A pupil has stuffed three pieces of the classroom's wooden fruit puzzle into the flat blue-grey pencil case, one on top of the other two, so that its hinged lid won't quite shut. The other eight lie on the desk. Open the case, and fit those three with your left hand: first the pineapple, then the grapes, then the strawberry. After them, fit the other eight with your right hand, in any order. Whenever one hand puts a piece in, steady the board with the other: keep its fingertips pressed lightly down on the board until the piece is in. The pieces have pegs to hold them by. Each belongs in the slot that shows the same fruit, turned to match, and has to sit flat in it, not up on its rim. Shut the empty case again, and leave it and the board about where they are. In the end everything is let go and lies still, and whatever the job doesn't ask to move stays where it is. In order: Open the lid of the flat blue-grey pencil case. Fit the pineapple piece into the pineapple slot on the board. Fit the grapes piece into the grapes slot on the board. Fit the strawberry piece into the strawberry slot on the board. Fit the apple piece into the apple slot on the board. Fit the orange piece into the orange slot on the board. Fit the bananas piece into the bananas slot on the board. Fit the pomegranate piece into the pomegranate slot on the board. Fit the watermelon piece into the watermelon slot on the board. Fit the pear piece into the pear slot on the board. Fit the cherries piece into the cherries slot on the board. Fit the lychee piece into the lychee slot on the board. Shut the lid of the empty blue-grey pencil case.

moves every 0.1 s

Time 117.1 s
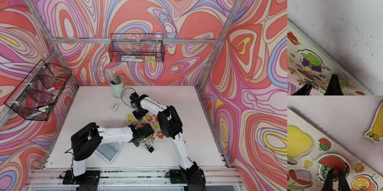C551 R498727377489598514582501558011 L500728339505594535423526441000

R501500498 L499502500
R501499497 L499502499
R501499497 L499502499
R501498498499500500514 L499502499
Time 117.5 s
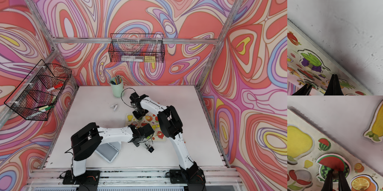C551 R498727377489598514582501558012 L500728339505594535423526441000

R501497498 L499502500
R499497497 L499502500
R498497496499500500489 L499502500
R497497495499500500488 L499502500
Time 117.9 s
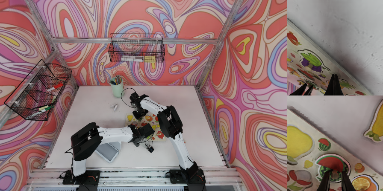C551 R497727377489598514582501557017 L500728339505594535423526441000

R497498495499500499493 L499502500
R501498498 L499502499
R504498500 L499502499
R504503499 L499502499
R505508498497499497500 L499502500
R505508497497499497500 L499502500
R504508497498499498500 L499502500
R504508497498499498500 L499502499
R504508497498499498500 L499502499
R504508497498499498500 L499502500
R504508497498499498500 L499502500
R504508497498499498500 L499502500
R504508497498499498500 L499502499
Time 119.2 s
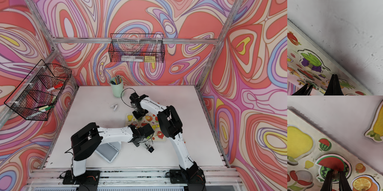C551 R497727377489598514583501556013 L500728339505594535423526441000

R502504498499500499510 L499502500
R500500500500500500510 L499502500
R500499499500500500508 L499502500
R500499498 L499502499
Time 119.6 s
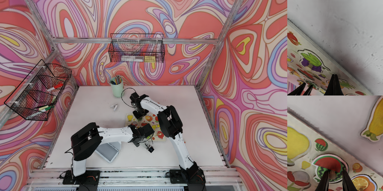C551 R498727378490598515583500556024 L500728339505594535423526441000

R501509495497500499496 L499502499
R502520493495499498495 L499502500
R502520493495499498494 L499502500
R503519494495499497500 L499502499
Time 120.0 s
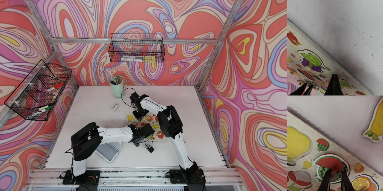C551 R498727378489598514583501556018 L500728339505594535423526441000

R503513496497499498481 L499502499
R502507497498499498482 L499502499
R501491501502500500489 L499502500
R500476503505500502489 L499502500
R500479503504500502489 L499502500
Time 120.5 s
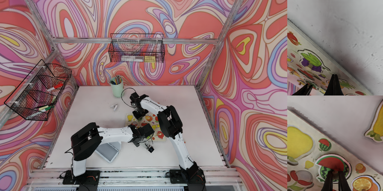C551 R497727377488598513583502556011 L500728339505594535423526441000

R500482503504500501490 L499502500
R501487502503500501490 L499502499
R501491501502500500490 L499502499
R501491501 L499502499
R501490501 L499502500
R501490501 L499502500
R501490501 L499502500
R501490501 L499502499
R501490501 L499502499
R501491501 L499502500
R501491501 L499502500
R501491501 L499502500
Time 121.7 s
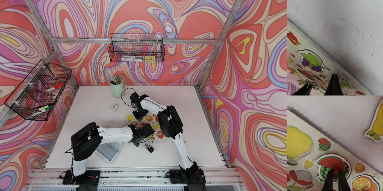C551 R498727377489598514583502556011 L500728339505594535423526441000

R500491501 L499502499
R499491501 L499502499
R498491501 L499502499
R498493501 L499502500
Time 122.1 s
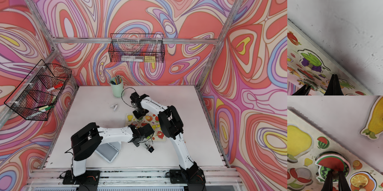C551 R498725377489598515583501556011 L500728339505594535423526441000

R498497501 L499502499
L499502499
L499502499
L499502499
L499502499
L499502499
L499502499
R498502499 L499502499
R497503498 L499502499
R497503498 L499502499
R497504498 L499502499
R498508498499500499490 L499502499
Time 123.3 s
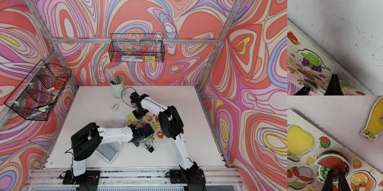C551 R498725377489598515583501556011 L500728339505594535423526441000

R500512497498500498490 L499502498
R500514497498500498490 L499502498
R500515497497500498490 L499502499
R500515497497500498490 L499502499
R500515497497500498490 L499502499
R500515497497500498490 L499502499
R500515497497500498490 L499502499
R500513497 L499502499
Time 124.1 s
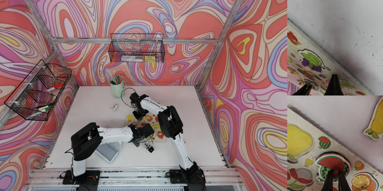C551 R498727377490599514583501556011 L500728339505594535423526441000

R500508498 L499502498
R500504499 L499502499
R500504499 L499502499
R500504499 L499502499
R500504499 L499502498
R500504499 L500502498
R500504499 L499502499
R500504499 L499502499
R500494502501501501490 L499502499
R501485505503501502490 L499502499
R501491503502501501514 L499502499
R502498502501501500500 L499502499
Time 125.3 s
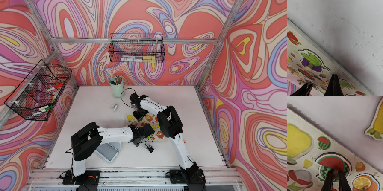C551 R498727377490599513583501556018 L500728339505594535423526441000

R504498503 L499502498
R505497505501501500488 L499502499
R505496505501501500488 L499502499
R506497505501501500493 L499502499
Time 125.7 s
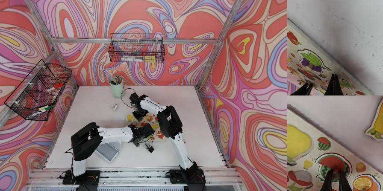C551 R498727377490599513583501556013 L500728339505594535423526441000

R504497503 L499502498
R500497500 L499502498
R501502499500500500500 L499502499
R502506499499500499500 L499502499
R502506499 L499502499
R502506499 L499502499
R502506499 L499502499
R502505499 L499502499
R502505499 L500502498
R502506499 L499502498
R502506499 L499502499
R502505499 L499502499
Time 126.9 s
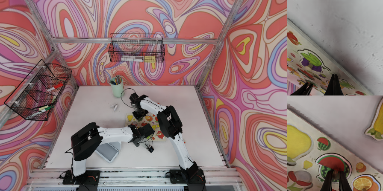C551 R498727377490599513583501555013 L500728339505594535423526441000

R501500500500500500510 L499502499
R499494501501500501510 L499502499
R501485496500500501506 L499502499
R502475492498500501500 L499502498
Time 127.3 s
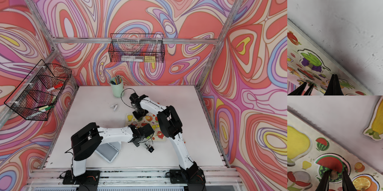C551 R498727377491599514583500555022 L500728339505594535423526441000

R500466500498497504500 L499502498
R496456511500494508500 L499502499
R496460539506485514513 L499502499
R501473559509478516513 L499502499
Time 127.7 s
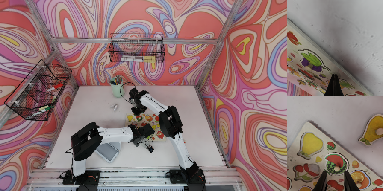C551 R494718382481597515579506561031 L500728339505594535423526441000

R513494571512473513507 L499502498
R518506574515471510500 L499502498
R513513552513475507500 L499502499
R504512535512479505500 L499502499
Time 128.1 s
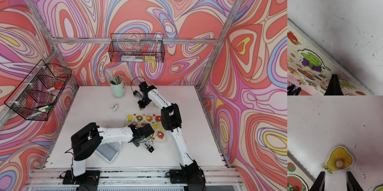C551 R502725402471594517565506576035 L500728339505594535423526441000

R497504516509485504500 L499502499
R494499509507490504500 L499502498
R496495506505494503500 L499502499
R498492504504496503500 L499502499
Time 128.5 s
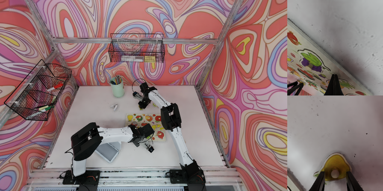C551 R500728405468593519558504581035 L500728339505594535423526441000

R499492503503497502500 L499502499
R500492502502498502500 L499502498
R501492502502498502500 L499502498
R501492502502498502500 L499502498
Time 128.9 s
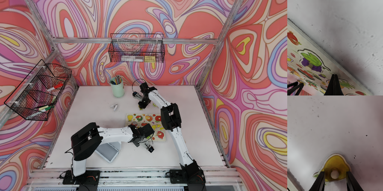C551 R500728405467592519557503582035 L500728339505594535423526441000

R501492502502498502500 L499502499
R502492501 L499502499
R502492500 L499502499
R502492500 L499502499
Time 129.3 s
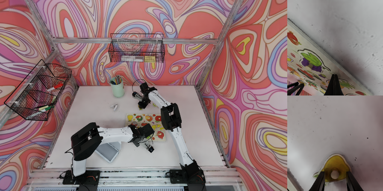C551 R499728405465592519555503583035 L500728339505594535423526441000

R501492500 L499502499
R501493500 L499502498
R501493500 L499502498
R501493500 L499502499
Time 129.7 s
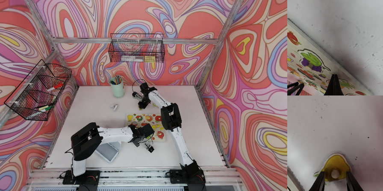C551 R499728405466592519555504583035 L500728339505594535423526441000

R501493501 L499502499
R500494502 L499502499
R500496502 L499502498
R500498502 L499502499
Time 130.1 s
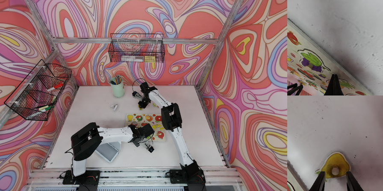C551 R500726405465592519555503583035 L500728339505594535423526441000

L499502499
L499502499
L499502498
R497501501501500500490 L499502498
R495503501501500501490 L499502498
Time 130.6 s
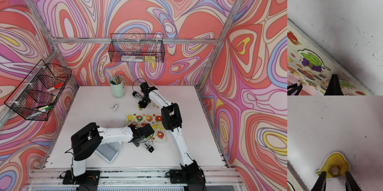C551 R500726405465592519555503583028 L500728339505594535423526441000

R497520498498500499489 L499502499
R498538494494500497494 L499502499
R499535495494500498494 L499502499
R499534495495500498500 L499502499
